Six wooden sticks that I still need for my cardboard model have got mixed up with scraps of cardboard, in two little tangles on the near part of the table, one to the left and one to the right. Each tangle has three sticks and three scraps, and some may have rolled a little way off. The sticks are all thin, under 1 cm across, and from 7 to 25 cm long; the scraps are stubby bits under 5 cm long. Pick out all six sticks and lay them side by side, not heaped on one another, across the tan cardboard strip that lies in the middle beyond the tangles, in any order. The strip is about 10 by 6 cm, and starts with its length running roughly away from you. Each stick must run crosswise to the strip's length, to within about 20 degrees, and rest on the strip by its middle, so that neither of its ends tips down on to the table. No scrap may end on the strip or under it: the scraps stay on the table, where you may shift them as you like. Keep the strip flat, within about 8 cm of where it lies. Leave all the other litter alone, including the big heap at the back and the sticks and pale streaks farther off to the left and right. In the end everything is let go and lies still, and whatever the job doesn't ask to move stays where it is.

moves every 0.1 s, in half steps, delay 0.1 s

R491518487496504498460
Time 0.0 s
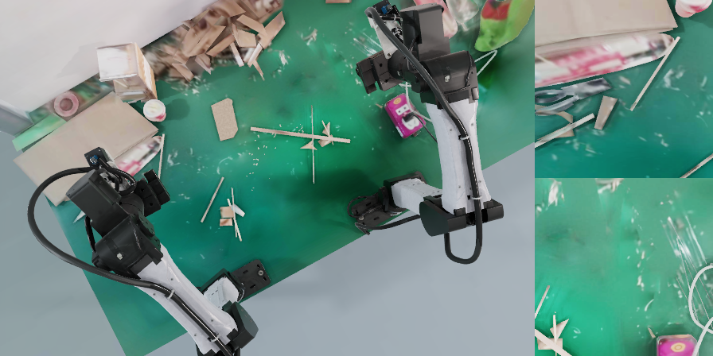C584 R557732336480589541589499546092 L435732272477589540588501548092

R482536472493508497460
R474550460493514497460
R475548454495520496476
R478544455497524497488
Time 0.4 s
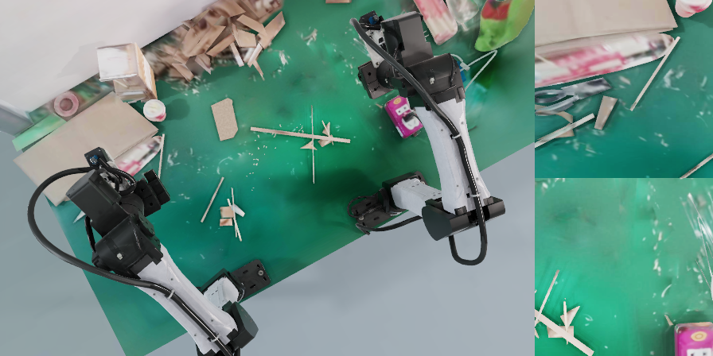C584 R553742329483593534590501545030 L435732272477589540588501548092

R479546458497528497500
R478550457495528496500
R478550457495528498500
R479550460496530498500
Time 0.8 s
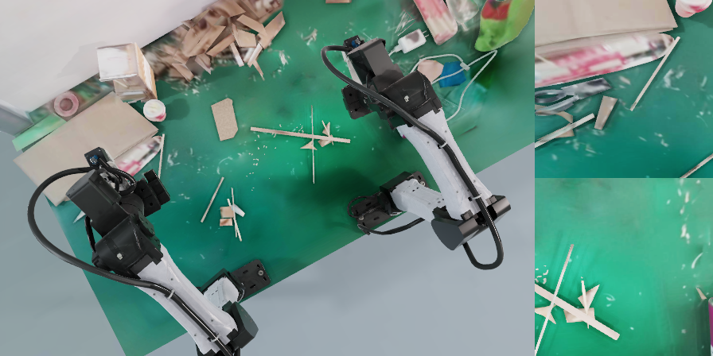C584 R547752321489595528593500537029 L435732272477589540588501548092

R476550461496530498500
R476548461496528498500
R476550461496530500500
R473552462496530500500
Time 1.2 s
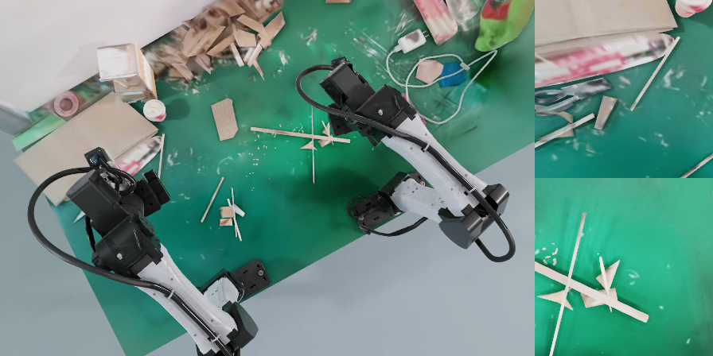C584 R543762313494597523596499528029 L435732272477589540588501548092

R473554462496528500500
R472556461494528499500
R472560461492528499500
R473556464494526499500
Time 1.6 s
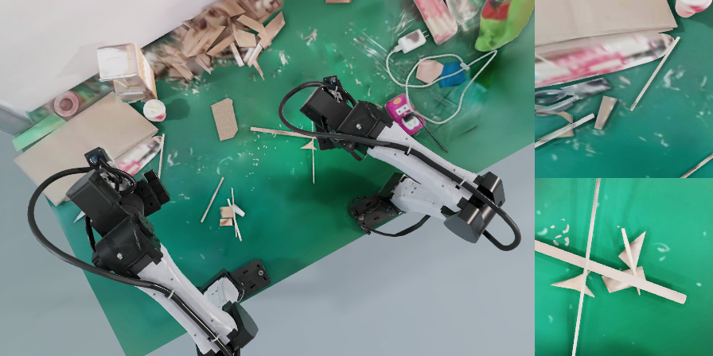C584 R538772305498598518598499519029 L435732272477589540588501548092

R481538474496522500500
R484530477497520501500
R480528480497516503500
R483530479496514500500
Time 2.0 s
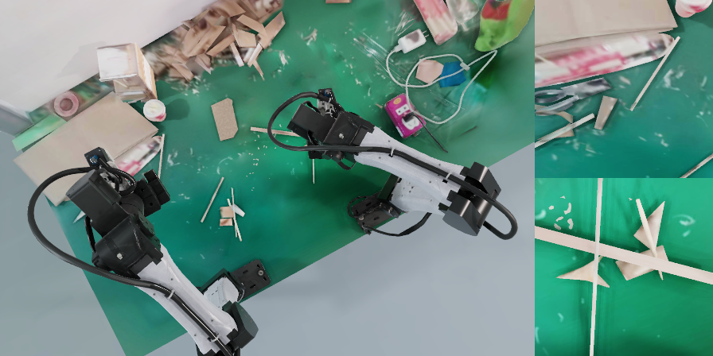C584 R535779301500599515599499510029 L435732272477589540588501548092

R485526480496512500500
R486520483497510503500
R487516485497508503500
R489514486497506501500
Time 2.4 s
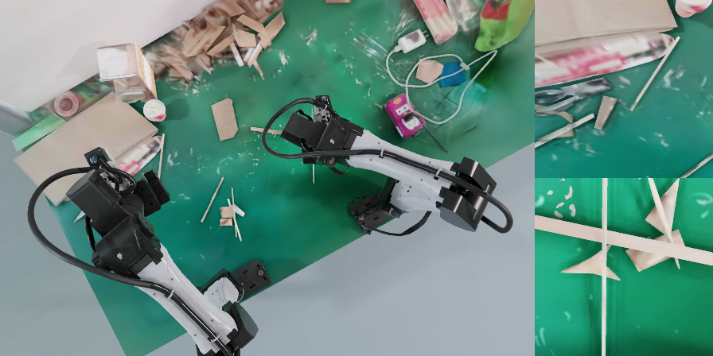C584 R533782298501599513600499505029 L435732272477589540588501548092

R488516488
R488516488497504501500
R490514489497504501500
R493508492
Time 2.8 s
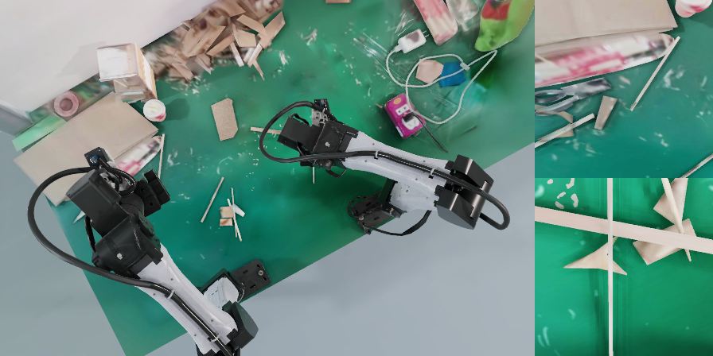C584 R532785296501599511600498503029 L435732272477589540588501548092

R494504495
R495502496
R495502498
R495502498
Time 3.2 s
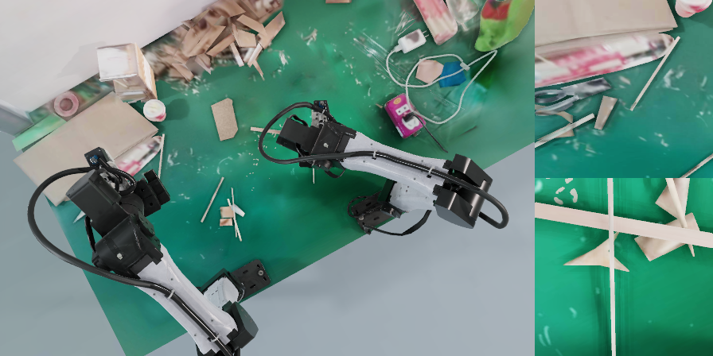C584 R532785296502599511600498502029 L435732272477589540588501548092

R495502498
R496502498
hold
hold
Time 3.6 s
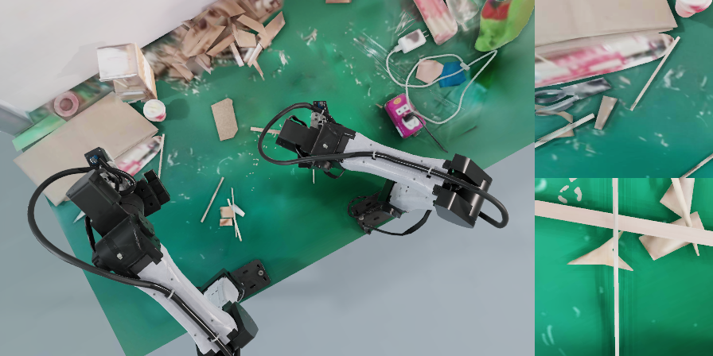C584 R531785296501599511600499503029 L435732272477589540588501548092

hold
R500528504500502500490
R501552507500502500490
R506548505499502497495
R509542504
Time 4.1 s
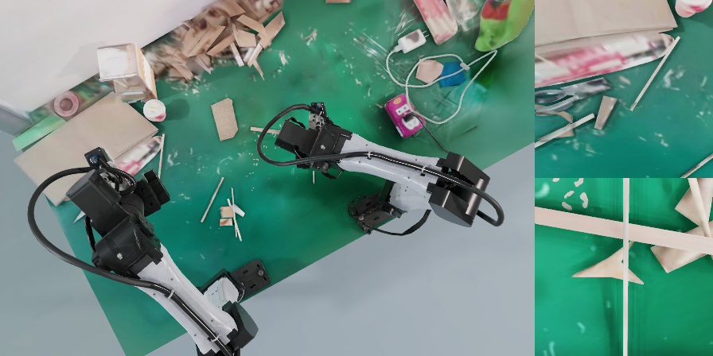C584 R531792296501599511600499503019 L435732272477589540588501548092

R503536508
R507538510
R509532509
R507522508
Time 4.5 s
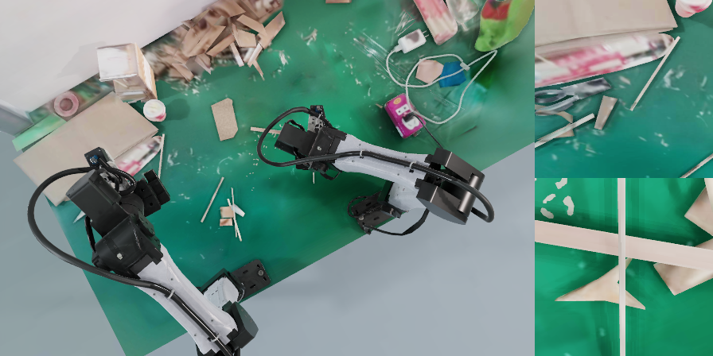C584 R531798297500599511600500502019 L435732272477589540588501548092

R506518507
R504516506
R504518506
R505512504
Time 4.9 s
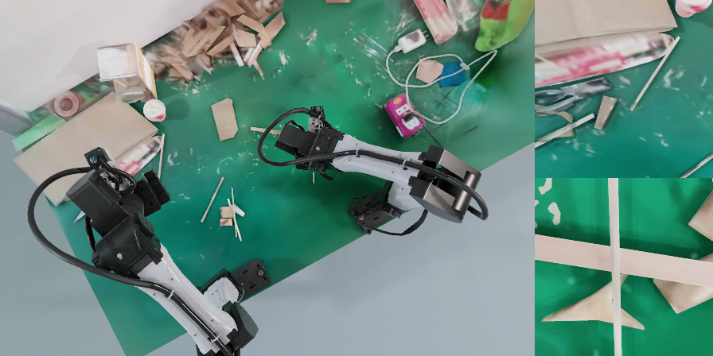C584 R531801297500599511600500501019 L435732272477589540588501548092

R502512505
R499512508
R500510509
R504506506
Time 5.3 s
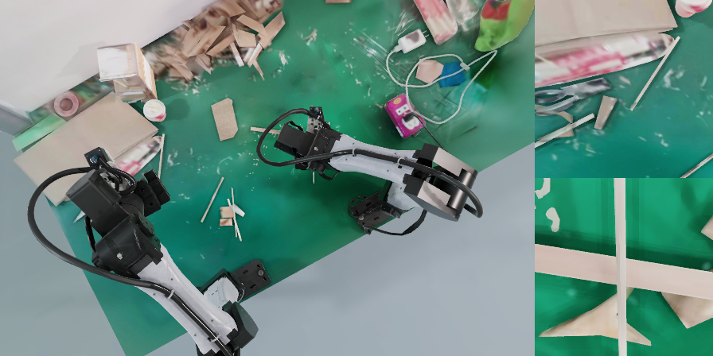C584 R530803297501599511600499501019 L435732272477589540588501548092

R504502506
R502500505
R504500506
R504500506
R503500503
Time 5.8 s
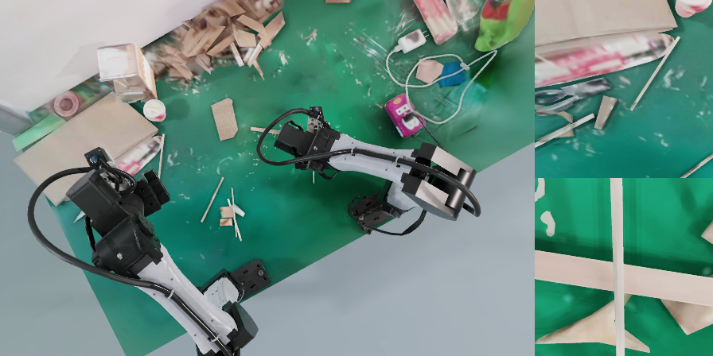C584 R531803297501599511600499501019 L435732272477589540588501548092

hold
hold
R500500500500500500481
R499500502500500500481
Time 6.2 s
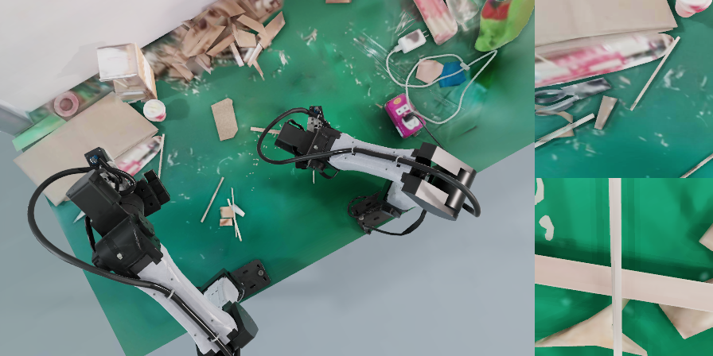C584 R531803298501599511600499502004 L435732272477589540588501548092

hold
hold
hold
hold
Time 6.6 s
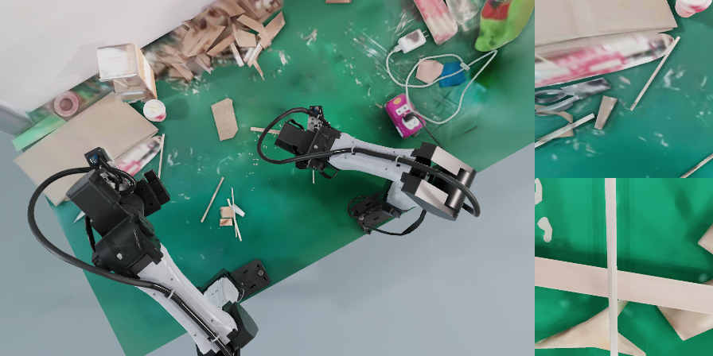C584 R531804298501599511600499502002 L435732272477589540588501548092

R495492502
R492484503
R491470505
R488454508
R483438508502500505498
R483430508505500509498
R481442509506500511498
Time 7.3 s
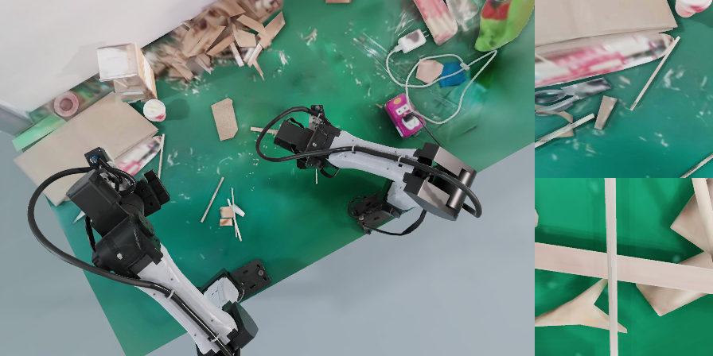C584 R533798297506599509600494502002 L435732272477589540588501548092

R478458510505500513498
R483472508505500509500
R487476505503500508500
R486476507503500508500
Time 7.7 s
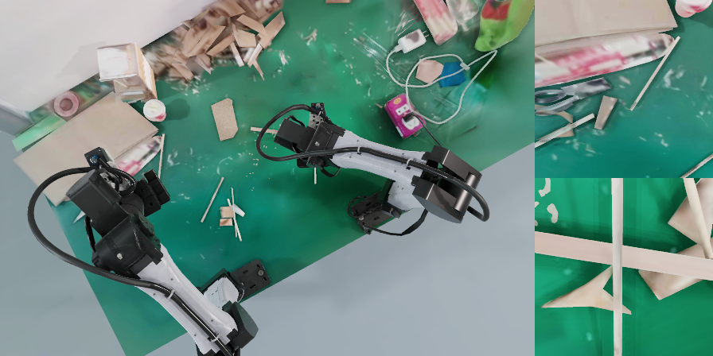C584 R532796297504599510600496502000 L435732272477589540588501548092

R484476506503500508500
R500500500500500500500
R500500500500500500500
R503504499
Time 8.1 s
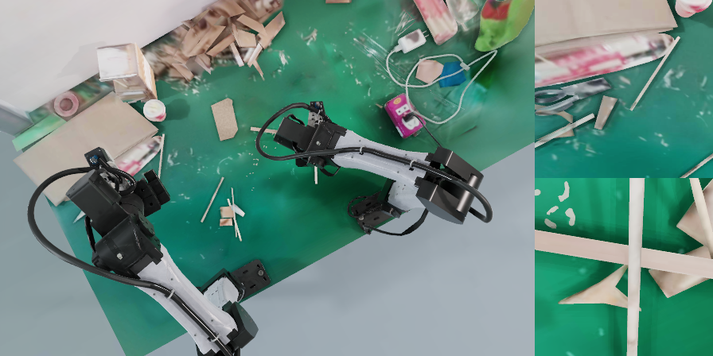C584 R530794298501599511600498502000 L435732272477589540588501548092

R503504499
R511518496498500499521
R516530494500502500521
R524538491498502499513
R528540486
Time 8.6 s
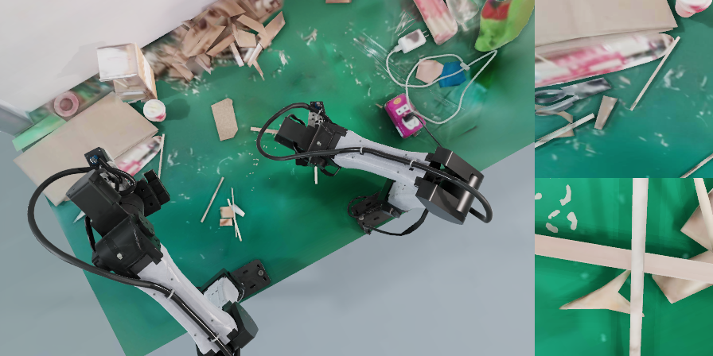C584 R531797298500599511600499502020 L435732272477589540588501548092

R522528490
R518526490
R514528493
R514532493
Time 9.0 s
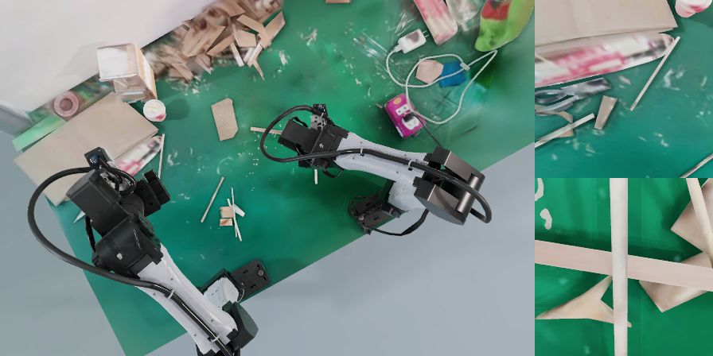C584 R532799298500599511600500501020 L435732272477589540588501548092

R517528492
R514530493496500494500
R514534493496500494500
R514532493497500492500
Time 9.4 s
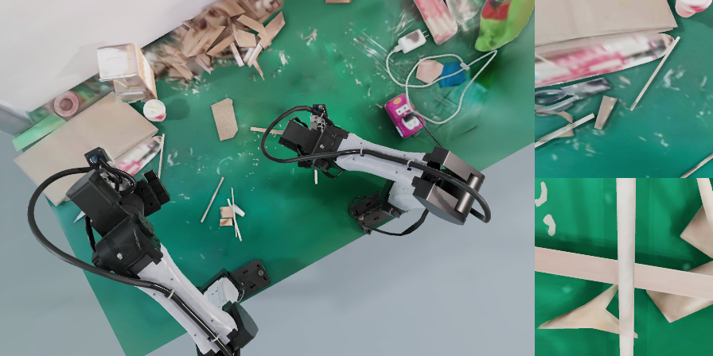C584 R531801298497599512600502501020 L435732272477589540588501548092

R520528489495500491500
R519524491495500491500
R519524491495500491500
R519524491497500492500
R518522490497500492500
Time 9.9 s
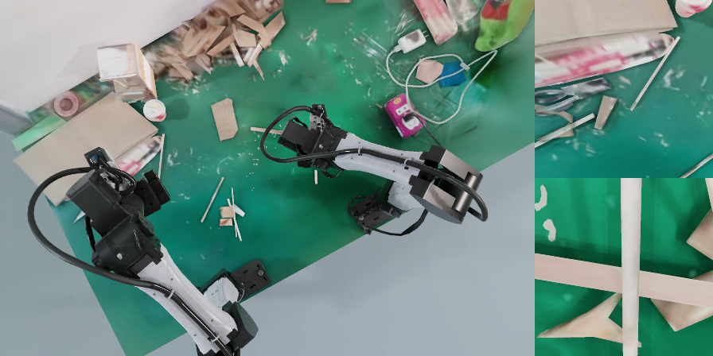C584 R531802298499599511600501501020 L435732272477589540588501548092

R515518491496500494500
R508510497
R503506497
hold
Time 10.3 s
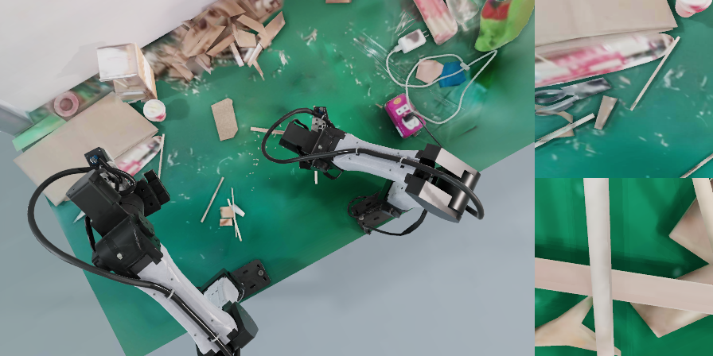C584 R533804297501599510600499501020 L435732272477589540588501548092

hold
hold
R500500500500500500479
R500500500500500500480
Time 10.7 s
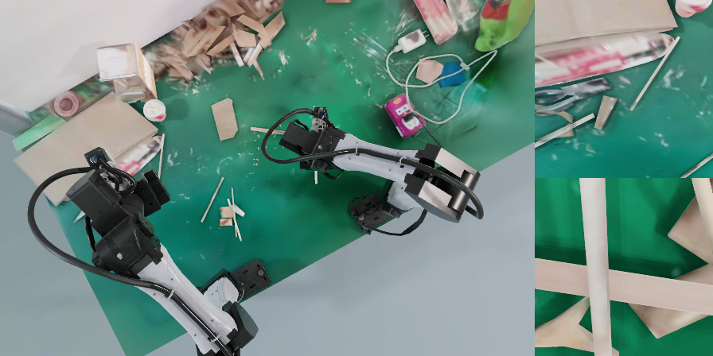C584 R533804297501600510600499501005 L435732272477589540588501548092

hold
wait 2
R497492503
R494484504
R491470505
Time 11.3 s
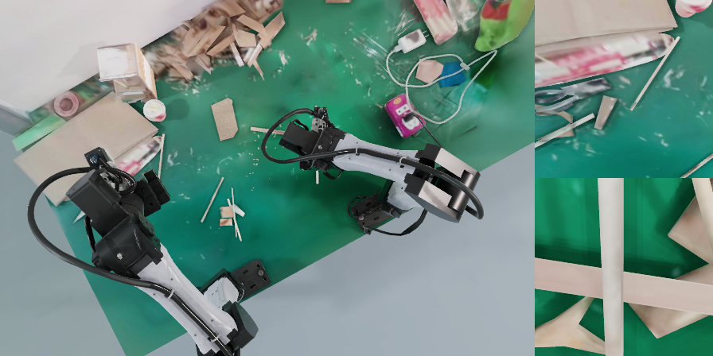C584 R533804297502600510600498501004 L435732272477589540588501548092

R488452508
R482436510504500506496
R481426509505500509496
R480440511506500511496
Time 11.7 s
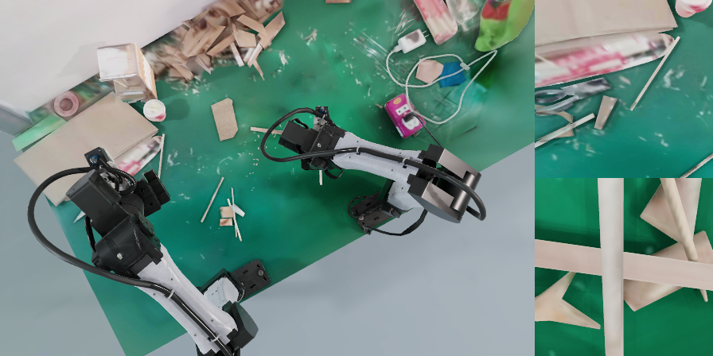C584 R535799296506600507600494501004 L435732272477589540588501548092

R477458512506500511496
R482472510505500509496
R483474508505500509496
R483476508505500509496
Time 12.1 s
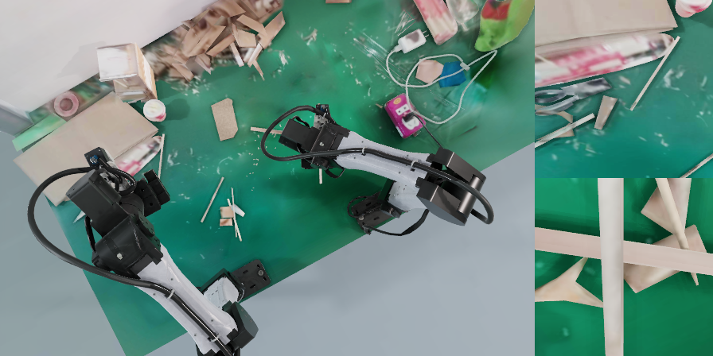C584 R535797296505600508600495501004 L435732272477589540588501548092

R483476508505500509496
R486480507504500506496
R491486505
R497494503
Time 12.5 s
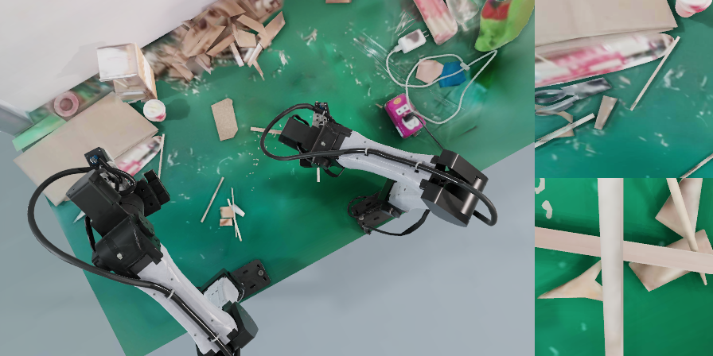C584 R533794297501600510600498501004 L435732272477589540588501548092

hold
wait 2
R486496507500484500496
R470492513498468499496
R457492518498454499496
